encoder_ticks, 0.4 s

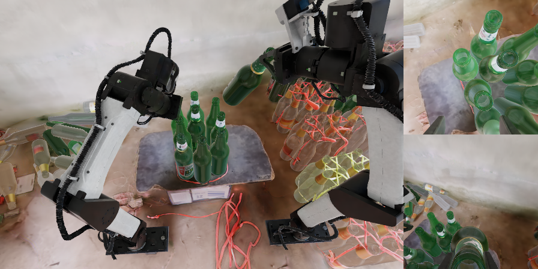R joints 25 87 139 -77 -4 -1, 289 -126 514, 79 46 -41, 50 -87 -1, 28. L joints -28 88 108 -78 -6 -9, 315 129 322, 52 -17 -84, -31 -95 0, 50. Camera -132 43 827, 56 -1 -83, -5 -100 -3
2338,3033,3626,1177,1999,2034,28,1728,3044,3278,1163,1985,1949,50

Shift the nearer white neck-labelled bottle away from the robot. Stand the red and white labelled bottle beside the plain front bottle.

2469,3033,3632,1195,1979,2027,0,1857,2926,3183,1167,2067,2076,50
